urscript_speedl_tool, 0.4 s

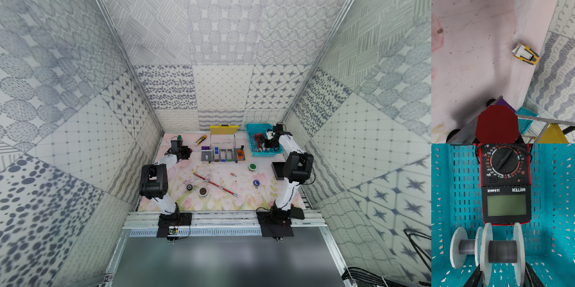R 419 769 604, 2 92 40, 100 -1 -1, 35. L -204 786 565, 33 67 67, -1 -71 71, 18. Camera 887, 0 77 63, 100 0 0

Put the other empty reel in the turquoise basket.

speedl(in_tool([-0.001, 0.000, -0.002, 0.00, -0.01, 0.00]), a=5) # right
rq_move(186) # right
speedl(in_tool([0.000, 0.000, 0.000, 0.00, 0.00, 0.00]), a=5) # left
rq_move(245) # left
